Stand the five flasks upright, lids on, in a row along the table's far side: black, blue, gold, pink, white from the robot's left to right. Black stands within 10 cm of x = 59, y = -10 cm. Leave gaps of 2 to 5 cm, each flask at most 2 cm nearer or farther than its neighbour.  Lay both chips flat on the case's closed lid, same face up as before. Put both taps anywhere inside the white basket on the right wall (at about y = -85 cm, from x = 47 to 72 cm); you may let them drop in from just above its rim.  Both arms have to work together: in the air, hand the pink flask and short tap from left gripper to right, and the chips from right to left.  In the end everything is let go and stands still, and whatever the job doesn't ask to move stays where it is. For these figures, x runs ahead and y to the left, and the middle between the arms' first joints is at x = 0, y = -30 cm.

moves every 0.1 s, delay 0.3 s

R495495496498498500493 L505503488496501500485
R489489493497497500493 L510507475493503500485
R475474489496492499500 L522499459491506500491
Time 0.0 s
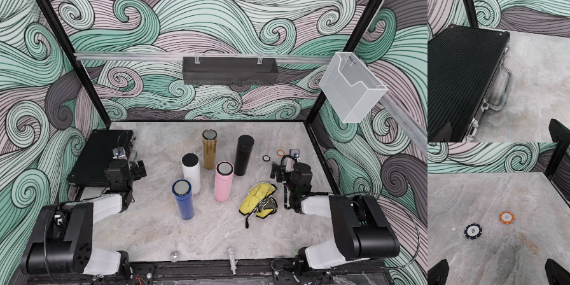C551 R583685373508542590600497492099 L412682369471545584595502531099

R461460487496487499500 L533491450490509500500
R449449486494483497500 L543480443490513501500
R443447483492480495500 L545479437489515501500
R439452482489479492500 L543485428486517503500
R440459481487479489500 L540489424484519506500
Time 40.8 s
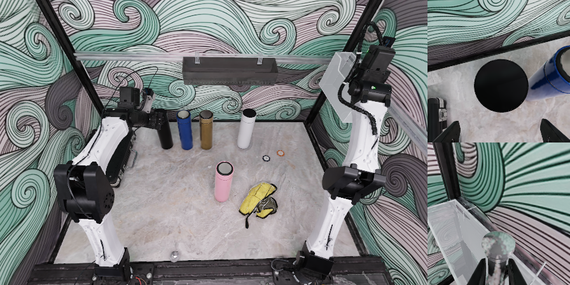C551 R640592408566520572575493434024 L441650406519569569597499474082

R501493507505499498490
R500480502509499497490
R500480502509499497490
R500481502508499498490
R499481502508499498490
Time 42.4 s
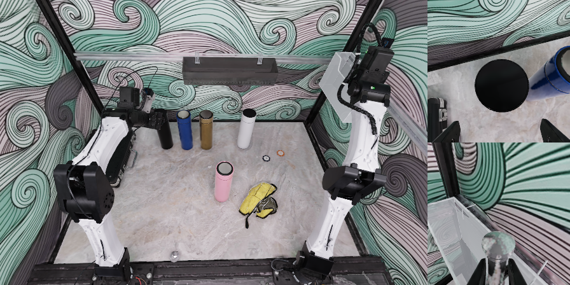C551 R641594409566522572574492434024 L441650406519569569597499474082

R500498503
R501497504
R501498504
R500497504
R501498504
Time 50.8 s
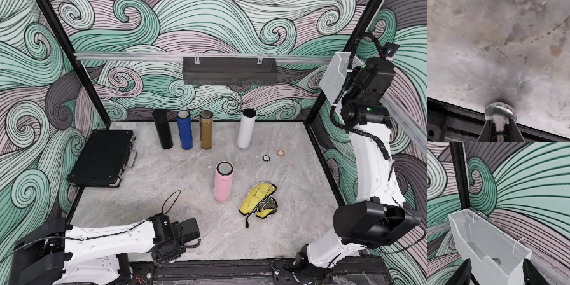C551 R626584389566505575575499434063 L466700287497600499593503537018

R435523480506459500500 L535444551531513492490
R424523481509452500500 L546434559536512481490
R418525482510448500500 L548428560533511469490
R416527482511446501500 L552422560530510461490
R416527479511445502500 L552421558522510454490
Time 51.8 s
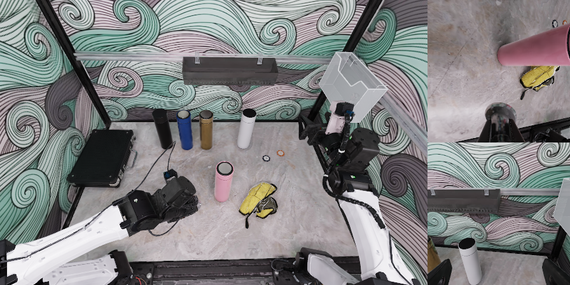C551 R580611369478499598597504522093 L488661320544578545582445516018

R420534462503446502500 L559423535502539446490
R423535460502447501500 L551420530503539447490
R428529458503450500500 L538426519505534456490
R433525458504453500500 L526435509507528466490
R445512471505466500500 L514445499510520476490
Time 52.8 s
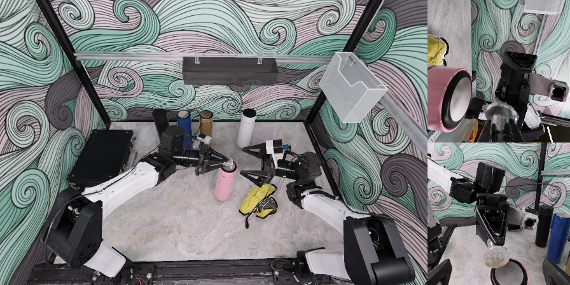C551 R525634343402491515515503599093 L514640344598518501518402512018

R488506523494507499500 L500476503511504492490
R495504519496507499500 L500477503511504493490
R498502514499504500500 L500477503510504493490
R498500508501502500500 L500477503510503493490
R498500507 L500478504510503493490
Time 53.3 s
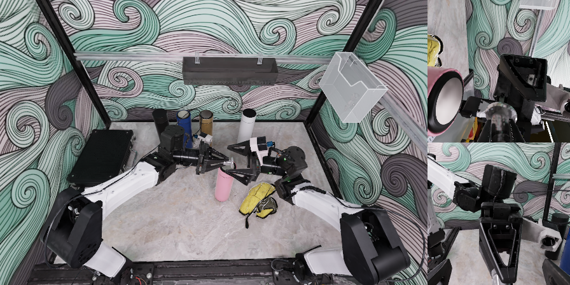C551 R514632343401491511511502599093 L514638344599516499516402510018

R498500508 L500478504510503493490
R499501508 L500478504511503493490
R499501508 L500478504511503493490
R499501508 L500478504511503493490
R499501508 L500478504511503493490
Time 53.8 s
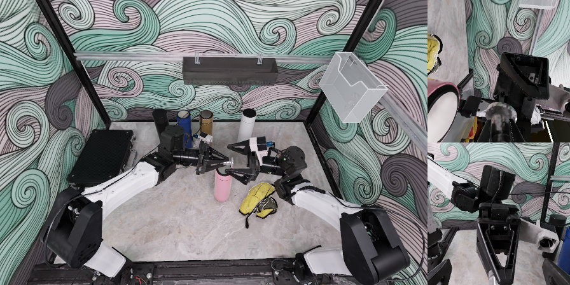C551 R514632343401490512512500599093 L514638344599516499516402510018

R499501508 L500478504510503493490
R499501508 L500479504510503494490
R499501508 L500484503508502495490
R499502507 L501489502506502496490
R500502505 L501492502506501497490
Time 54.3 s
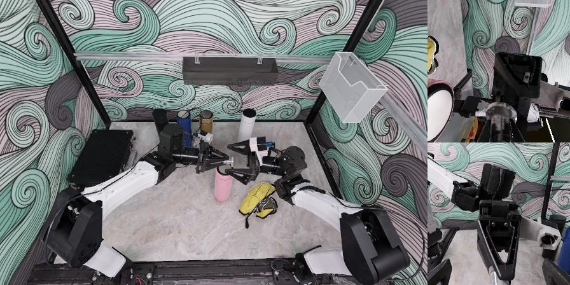C551 R514632343401490512512500599093 L514636344599514498514401507018

R500502504 L500492502506501497490
R500501503 L500492502505501497490
R500501502 L500492502505501497490
R500502502 L500492502506501497490
R500502502 L500492502506501497490
R500502502 L500492502505501497490
R500502502 L500492502505501497490
R500502502 L500492503505500497490
R500502502 L500492503506500497490
L500492503505500497490
L500493503505500498490
L500493503505500498490
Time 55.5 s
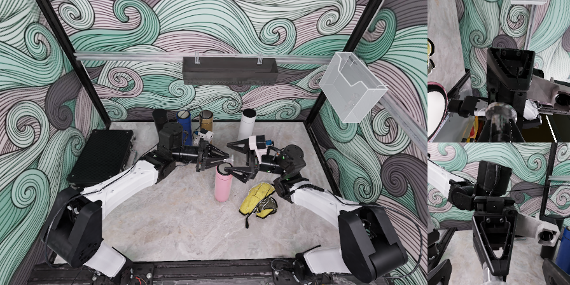C551 R513632345401490513513500599093 L514635344599512497512401505018

L500493503505500498490
L500493503505500498490
R501506498499500501500 L500494502505500498490
R501514496498500501500 L500495502504500498490
R501514495 L500495502504500498490
R501513495497500502500 L500495502503500498490
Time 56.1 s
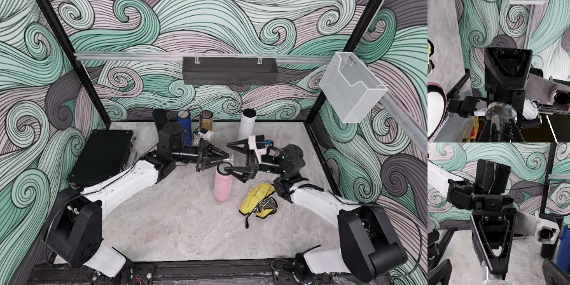C551 R513632345401491513513501599093 L514634344599512497512401505018

R501507495498500502460 L500496502503500498490
R501506495499499502460 L500497502
R500506495498499501460 L500497501
R500507495497499500460 L500497501
R500507495497499500460 L500498501
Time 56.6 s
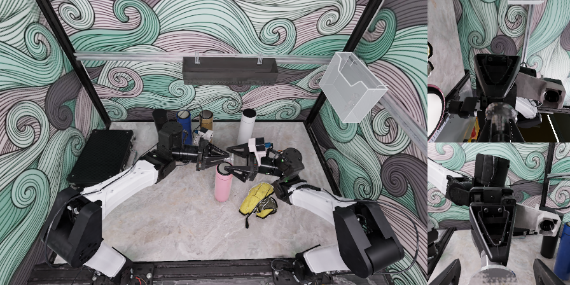C551 R513635345402490514514501599065 L514634344599511497511401503018

R501506496498500500464
R501506496497500500465 L500498499501501499527
R501507496497500500465 L499498499501501499527
R501506496 L490501496499501501522
R501505496 L480504493497501502500
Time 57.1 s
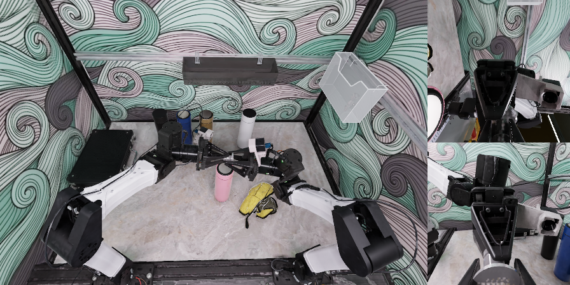C551 R513635345402489514514501599036 L514633345599511498511401502019

R501505496 L468502493497501502500
R501505496 L460500492
R508501499497503500490 L467503489509500503500
R515496502497507500490 L477508486518500505500
R532484511498517500490 L487516481534500511500
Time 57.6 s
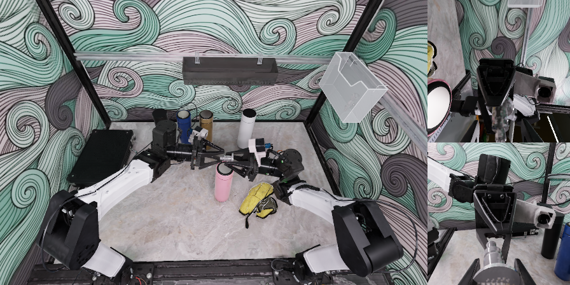C551 R513635345402489514514501599036 L508633345599511499512401503043

R548471520500525501490 L490521481547499515500
R563464529501534500490 L492530485556500522500
R570464535500538500490 L495538489560501527500
R573465538498541499490 L499544498561504533540
R576466538497542499490 L501546505560506537540
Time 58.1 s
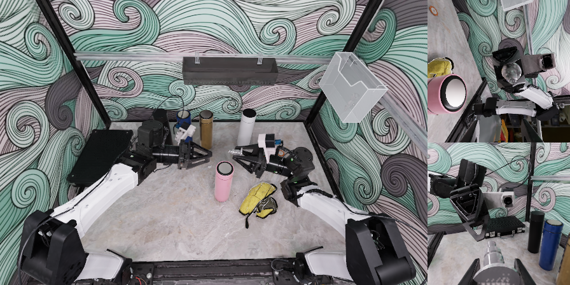C551 R523629349405489530530503595036 L500632342598519506520407469043

R577469536495543498490 L500548506554509540529
R579470535495543498490 L498547507549512541509
R581475537493544498490 L495540508538510535505
R583480539491544498490 L493534507527508529500
R584480537491544498490 L492522505517504519500
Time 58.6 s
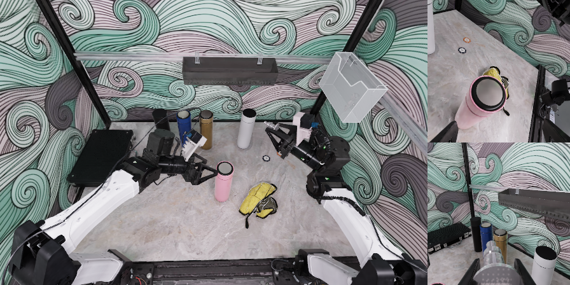C551 R551614364433491574574503567036 L501643341587545522540462417089

R586480535491544498490 L495512503510502511500
R588476529493545498490 L499506499504502505500
R588470526495545498490 L502504495501502502500
R589468523496546498490 L503503495
R590467521496546499490 L502503495
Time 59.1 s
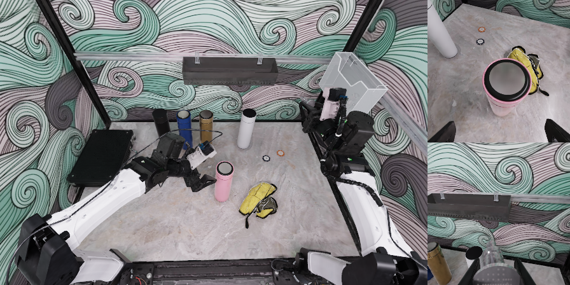C551 R581604381481501598598504519036 L500651343575559530538498408091

R590469519497546499490 L502503495
R590469517497545499490 L502503495
R577476513498539499490 L502503495
R565482509498533499490 L502503495
R552494512498521500490 L502504495
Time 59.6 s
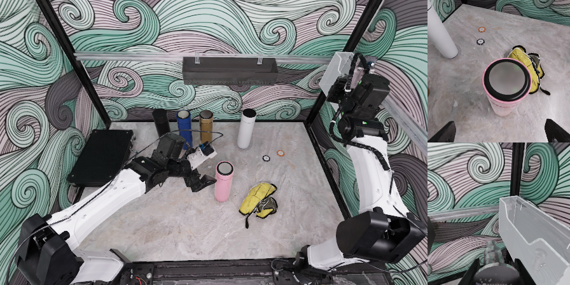C551 R613591395535507593593501464036 L500651343575560530538499407091

R545501520499511500490 L501503496
R535505518499505500490 L500503498
R525505516 L499503498
R511499508 L499503498
R504490503503499499490 L499503498
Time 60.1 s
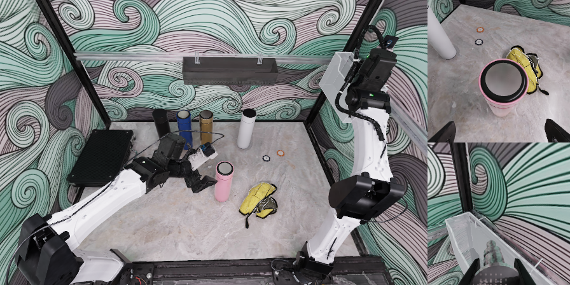C551 R636587405563509577577498437036 L501651342575560529537499407091

R500482498506499498490 L499503498
R499476498509499497490 L499503498
R500480499508499497490 L499503499
R500481499508499497490 L499503499
R499482499507499497490 L499502499
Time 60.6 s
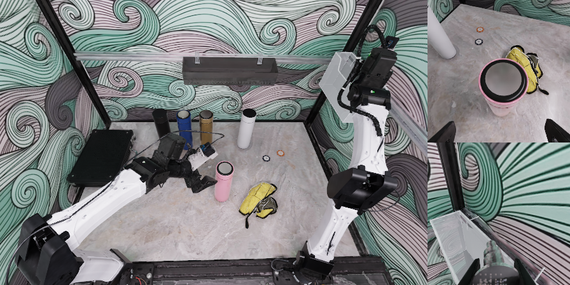C551 R640589408565511575576497435036 L501651342575560529537499407091

R499483499507499497490 L499502499
R499484499507499498490 L499502499
R500484499507499498490 L500502499
R500485499506499498490
R500485499506499498490 L499502500
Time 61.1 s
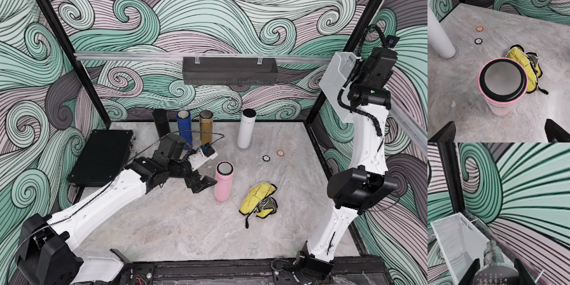C551 R640588408565510575576497435036 L501652342575560529537499407091

R500485499506499498490
R500485499506499498490
R500485499506499498490
R499486499506499498490
R499488499505499498490
R500492498503499499490
R500495498
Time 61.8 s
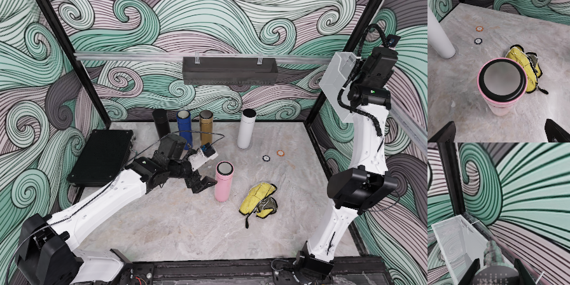C551 R640587408565508575576498435036 L501652342575560529537499407091

R500497498
R500497498
R500497498
R500497498
R500497498
R500497498
R500497498
R500497498
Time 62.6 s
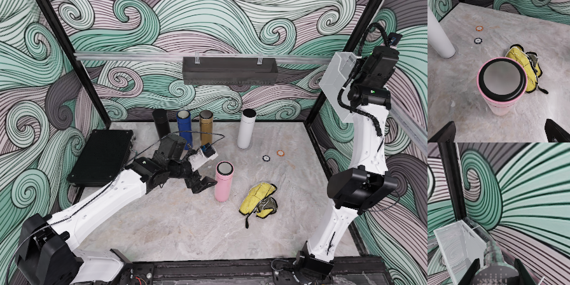C551 R640585408565505576576499435036 L501652342574560529537499407091

R501497497
R500497497
R500497497
R500497498
R500497498
R500501498500500500526 L506512500499500501500
R500504499499500500526 L511524501498499502500
R500505499499500500523 L529531509
R500506498 L545531516501499499500
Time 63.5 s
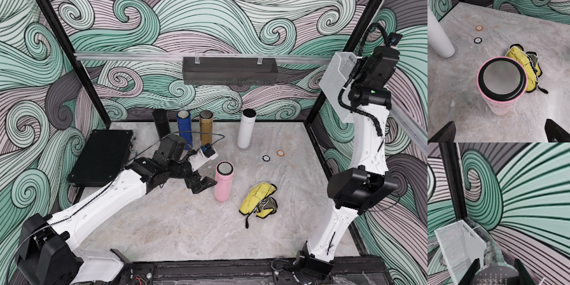C551 R640585408564505576576499436037 L501652342574561529537499407091

R495500489499501501500 L544520520503498497500
R490493479500502500500 L536504521505497494500
R478489465 L523489519506496493500
R468487456 L517483516505497493500
R464493460501498500500 L514484512504498495460
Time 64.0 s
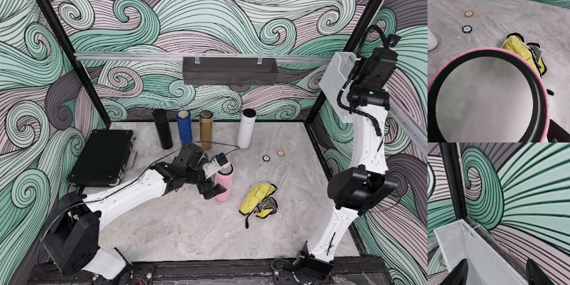C551 R640587408564505576577499436060 L511668343571566524535497406091

R463499470501495500500 L512488509503498496460
R460520480499486500531 L510492507502499497460
R453540487497478500531 L509493505501499497460
R439556490496468499516 L508476504503499496460
R428555490499460498500 L507459502504500494460
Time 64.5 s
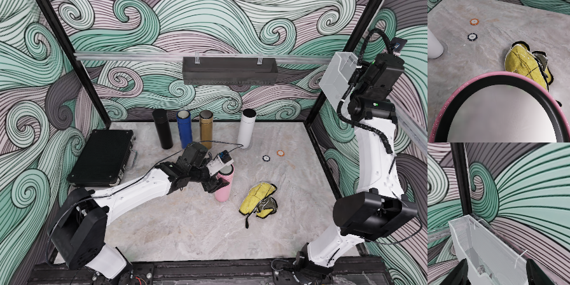C551 R630582392562502578578500438068 L514666346573563528537499407064

R421552490502456498500 L510458506503501495490
R418549490504453498500 L514458510502503495490
R416550490505452498500 L523455525503507494490
R416553488505451499500 L529459538503511494490
R416559488503451500500 L533463548503514494490
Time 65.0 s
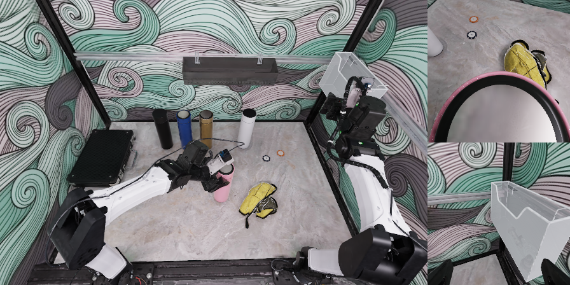C551 R609605384529507596596499471091 L514664346571565527537498407065

R417563487502451501500 L531464551503515495490
R417561482502451502500 L526468543502514496490
R418560478502451502500 L522472534501513497490
R419560473501452502500 L514479518499511497490
R420557469502452502500 L509483509499508497490
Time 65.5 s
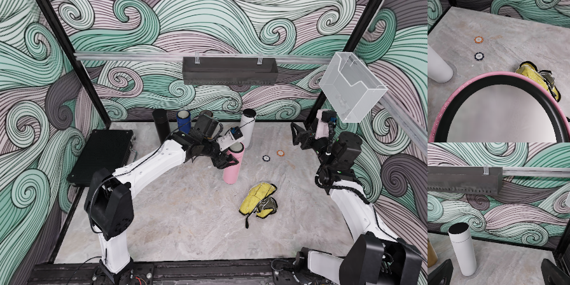C551 R582630379473505596596501527091 L524654364575563520528498404065

R426554466501455502500 L504486501499506496490
R432551465500458502500 L504485499500505495490
R449538469500467502500 L507485503503504494490
R462527474500475502500 L509486507504503493490
R479516482498485502500 L509485508505502493490
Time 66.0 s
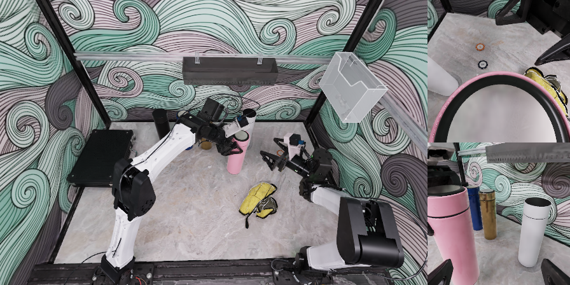C551 R554653371425503566566503575091 L528652371575565513520497402065

R487512487496492502500 L509483508505502493490
R493507495496496501500 L509481507505502492490
R494503502497497500500 L509481507505502492490
R495505502496498500500 L508481507505502493490
R495506502495498500500 L508482507505502493490
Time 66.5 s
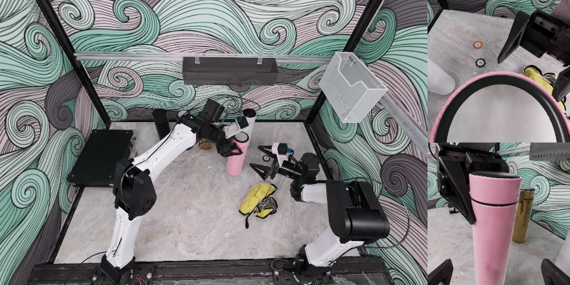C551 R544658365411499546546498589091 L528653371574566512519496402065

R495511500493498501500 L508482506504502493490
R495512500493498501500 L508482506504502493490
R495512500493498501500 L508482507505502493490
R495512500493499501500 L508481506505502493490
R495512500493499501500 L508481506505502493490
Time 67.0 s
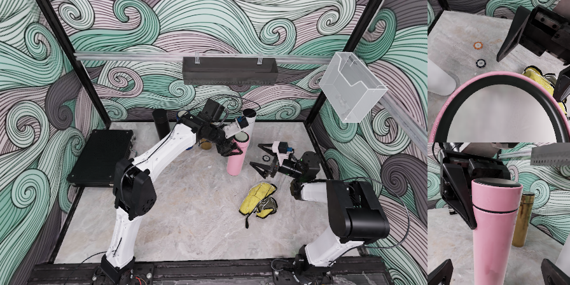C551 R543656365411498545545495589091 L528653371574566512519496402065

R495512500493499501500 L508481506505502493490
R495512500492499501500 L508481507505502493490
R495513500492499501500 L508482507505502493490
R496513500492499501500 L507482506504502493490
R496513500492499501500 L507484505503502494490
